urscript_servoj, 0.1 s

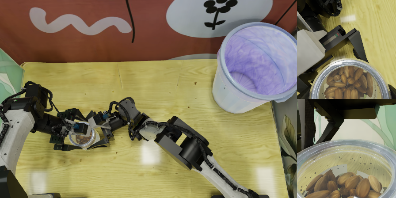R joints 51 152 90 64 -65 3, 238 223 66, -44 90 1, 90 44 -3, 85. L joints 4 91 61 -71 38 108, 236 224 117, -10 -62 -77, -98 17 -1, 88. Camera 64 4 981, 32 0 -95, -1 -100 0
servoj([0.8886, 2.6563, 1.5642, 1.1214, -1.1414, 0.0586]) # right
rq_move(24) # right
servoj([0.0693, 1.5911, 1.0665, -1.2307, 0.6608, 1.8870]) # left
rq_move(17) # left

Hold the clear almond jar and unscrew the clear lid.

servoj([0.8876, 2.6494, 1.5619, 1.1086, -1.1513, 0.0437]) # right
rq_move(136) # right
servoj([0.0891, 1.4743, 0.9497, -1.0411, 0.6998, 1.5597]) # left
rq_move(127) # left
